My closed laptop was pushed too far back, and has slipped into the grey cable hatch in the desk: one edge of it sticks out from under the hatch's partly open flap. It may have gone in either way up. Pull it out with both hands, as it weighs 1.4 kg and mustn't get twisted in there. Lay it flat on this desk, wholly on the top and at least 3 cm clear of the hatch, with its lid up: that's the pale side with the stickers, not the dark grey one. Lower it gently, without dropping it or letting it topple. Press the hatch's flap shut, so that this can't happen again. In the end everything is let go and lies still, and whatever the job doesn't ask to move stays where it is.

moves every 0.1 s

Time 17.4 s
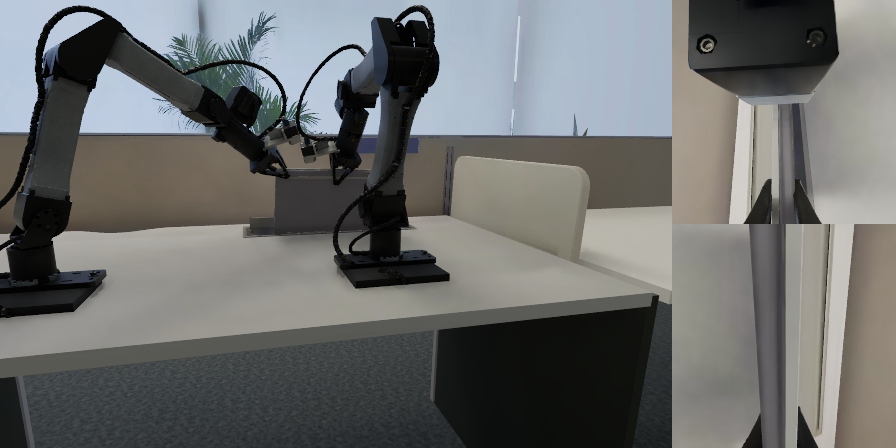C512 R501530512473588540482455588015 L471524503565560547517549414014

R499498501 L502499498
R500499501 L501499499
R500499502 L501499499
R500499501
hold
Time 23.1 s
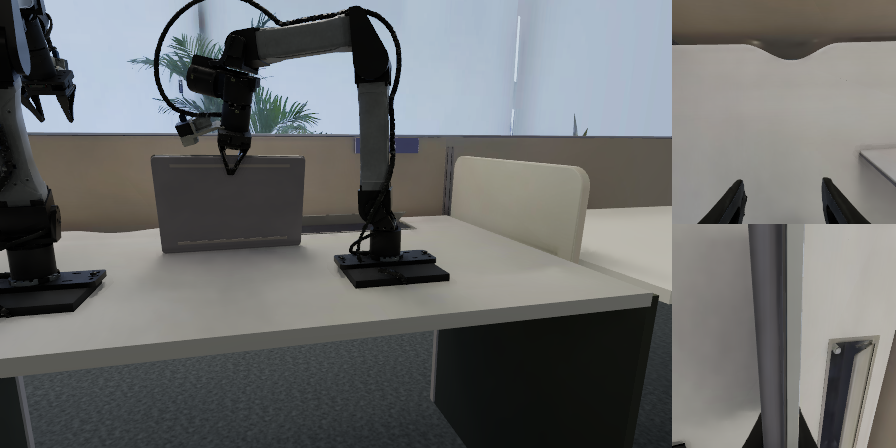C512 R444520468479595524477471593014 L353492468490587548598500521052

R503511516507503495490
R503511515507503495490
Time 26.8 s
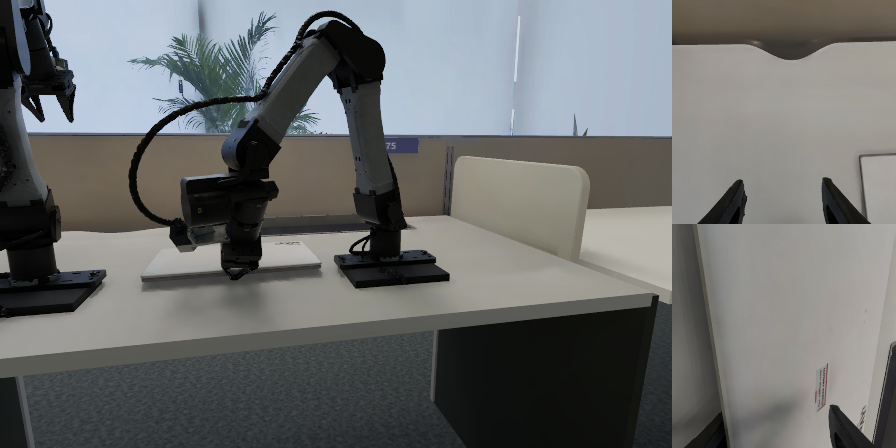C512 R453560429467576556482437575063 L353492468490587548598500521052

R545509509514503478500
R545508509516503478500
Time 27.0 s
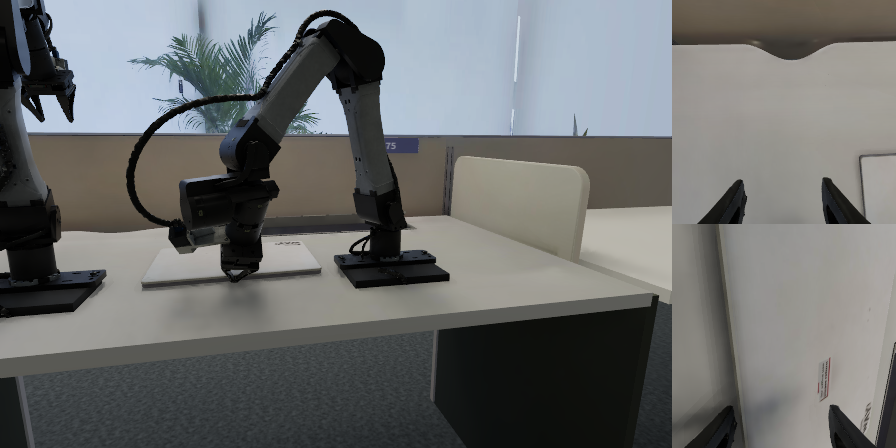C512 R454560426467576556482437576063 L353492468490587548598500521052

R544492516515505479500
R543476526514507480500
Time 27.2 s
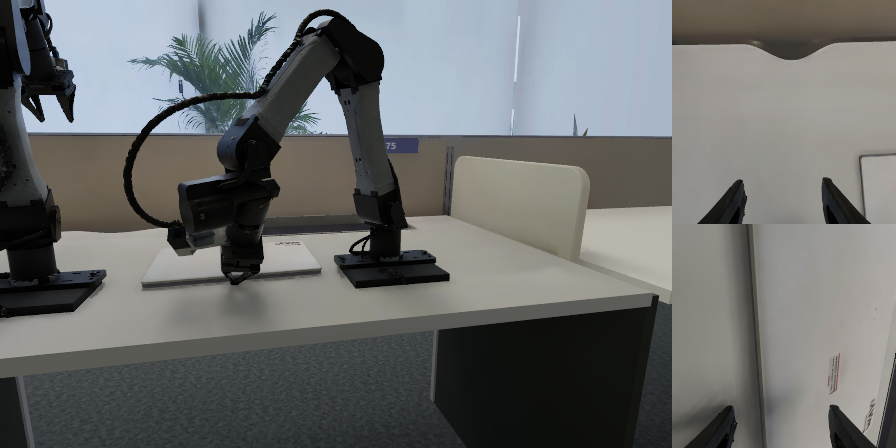C512 R455559423468577555482438576063 L353492468490587548598500521052

R540461542512511484500
R538451552509513488500
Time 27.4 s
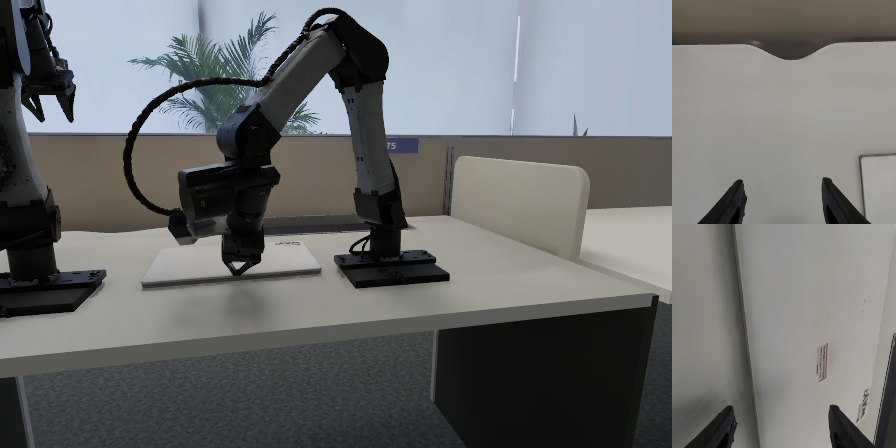C512 R456553424469578554486440579063 L353492468490587548598500521052

R534454555507514491500
R532464553507514491500
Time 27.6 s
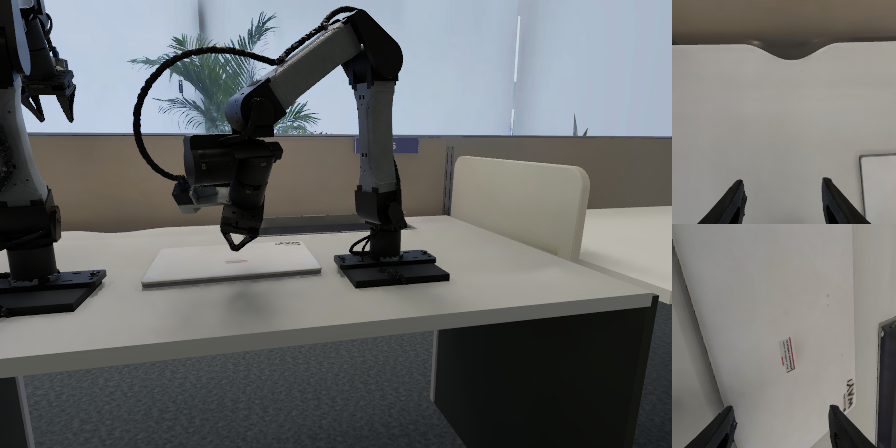C512 R455544430467579553496443582063 L353492468490587548598500521052

R533484541510509486500
R534498531512505482500
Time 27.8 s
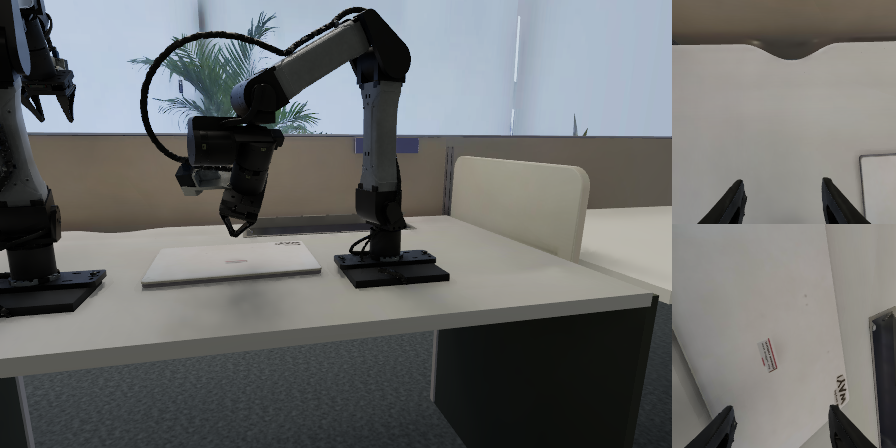C512 R455540433467579552502445584063 L353492468490587548598500521052

R535505525513502479500
R534505524513502480500
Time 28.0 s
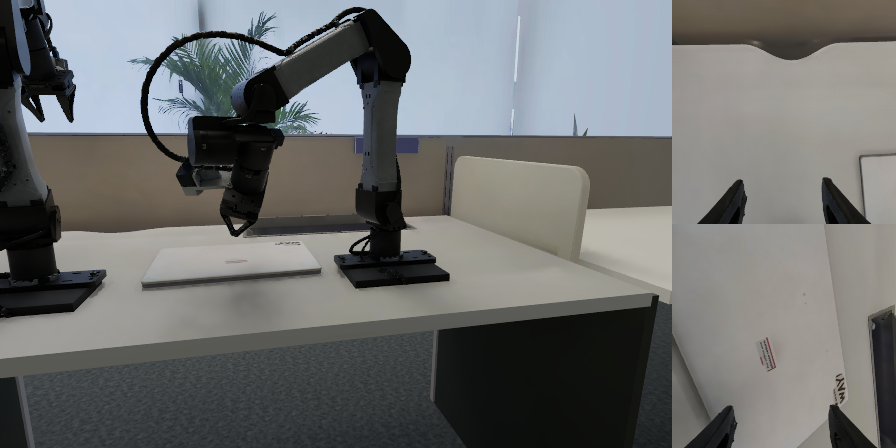C512 R455540433468579553502445584063 L353492468490587548598500521052

R534505523513502480500
R533505523513502480500
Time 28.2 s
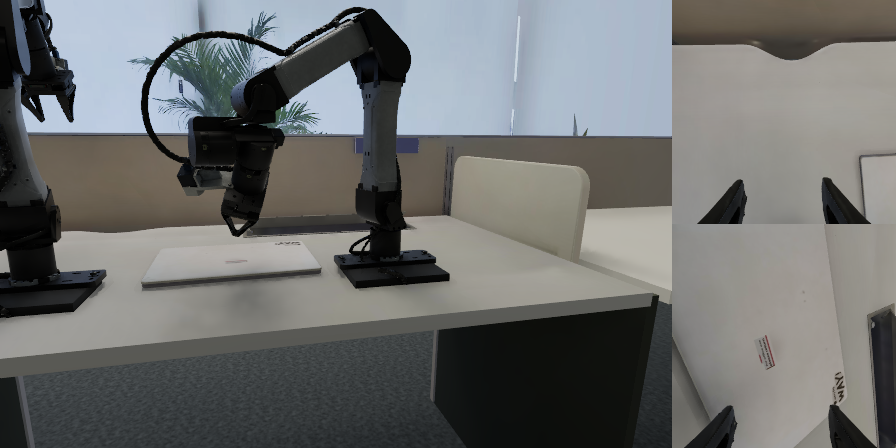C512 R456541433469579553502444583063 L353492468490587548598500521052

R532505522512501481500
R529504520511501483500
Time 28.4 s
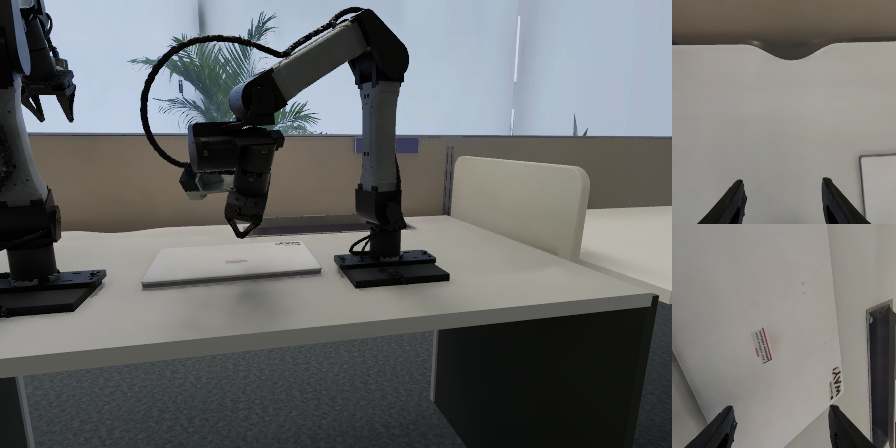C512 R458542434472579555500442582063 L353492468490587548598500521052

R525501517510500485500
R522500515508500487500
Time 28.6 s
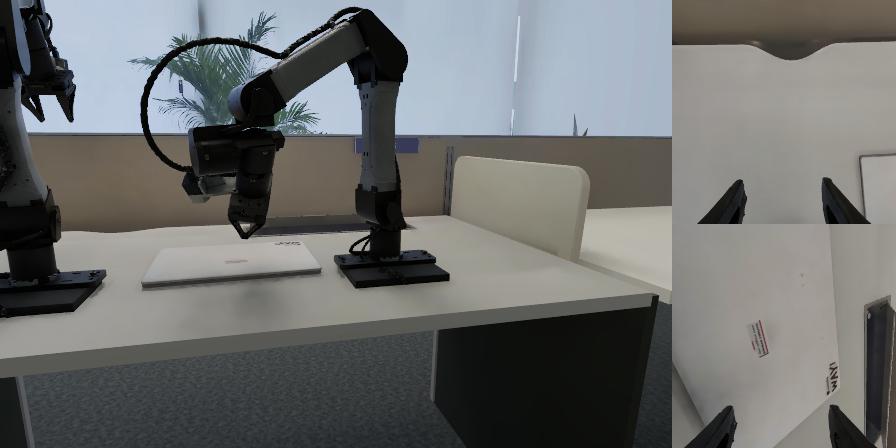C512 R459542435475578557498441580063 L353492468490587548598500521052

R519499513507500489500
R515498511506500492500
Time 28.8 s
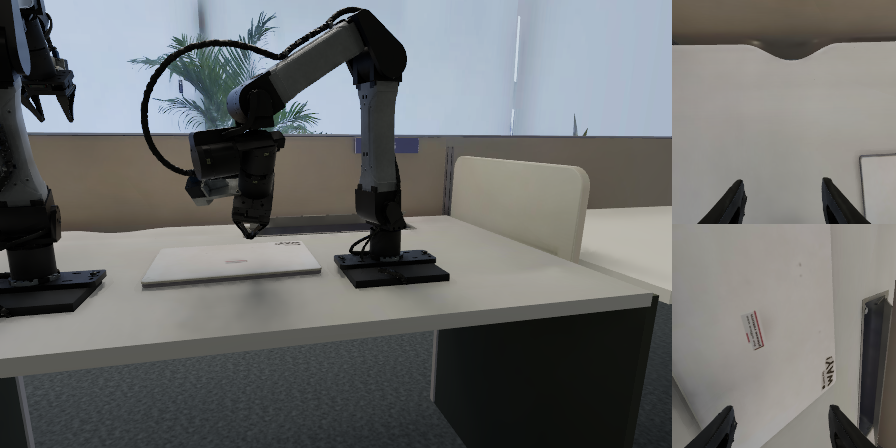C512 R461542437478578559496439579063 L353492468490587548598500521052

R512498508504500494500
R508499506503500496500
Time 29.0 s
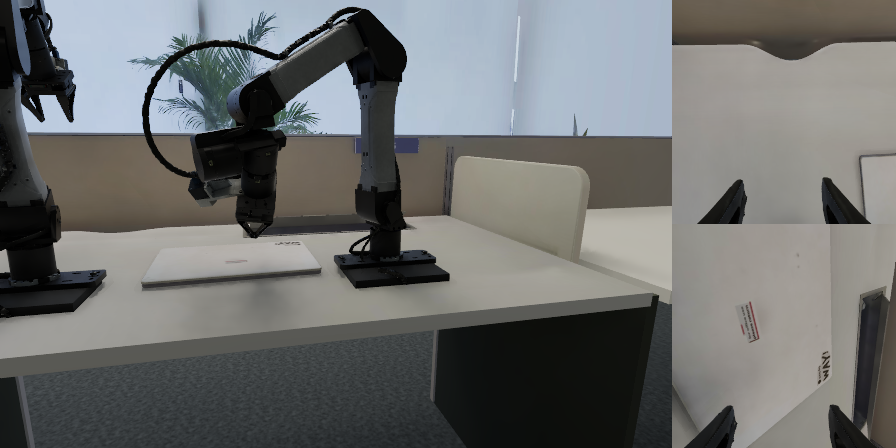C512 R463542438481577560494438578063 L353492468490587548598500521052

R505499504502500498500
R503500502
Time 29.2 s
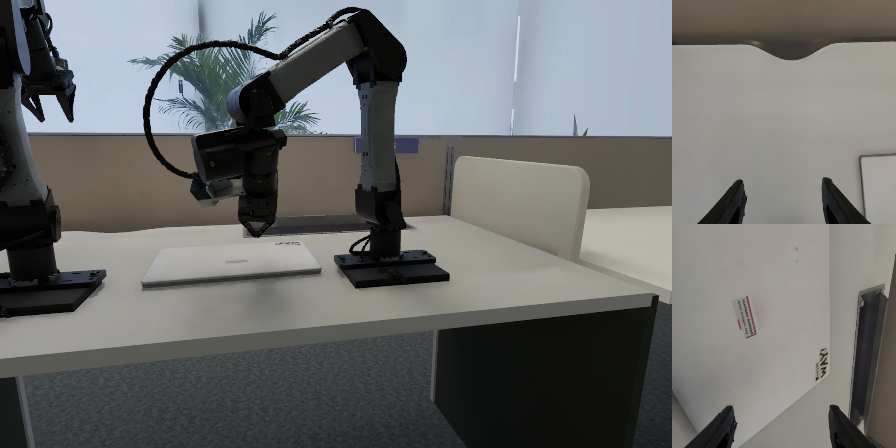C512 R464542438482577561493437578063 L353492468490587548598500521052

hold
hold
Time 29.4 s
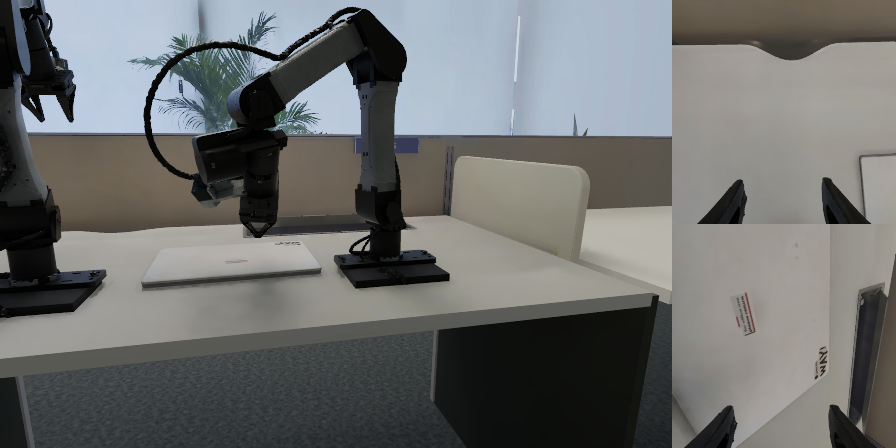C512 R464542438482577561492437577063 L353492468490587548598500521052

hold
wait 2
R501499511498505504500
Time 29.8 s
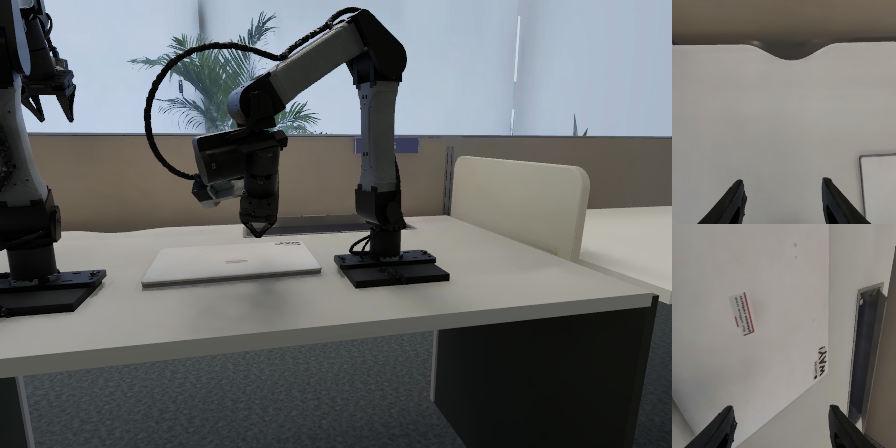C512 R464542439483577562493437577063 L353492468490587548598500521052

R503498521495511507500
R507496537492518512500
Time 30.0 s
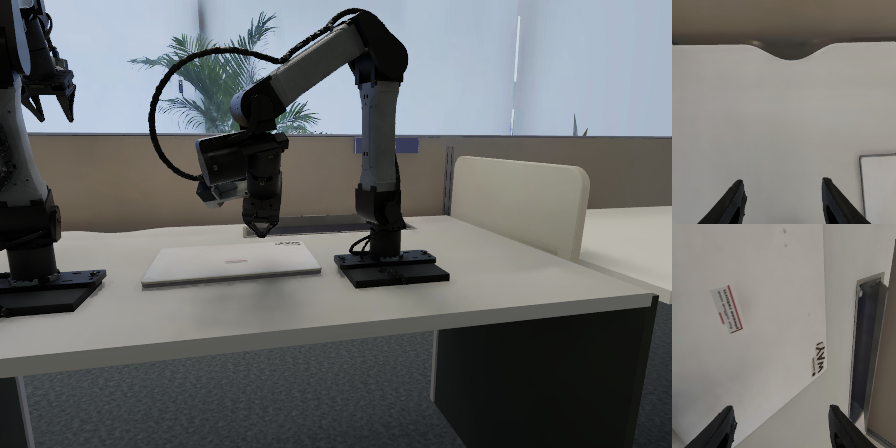C512 R466542444486577562499437578063 L353492468490587548598500521052

R508492544490522516500
R509492548489523518500
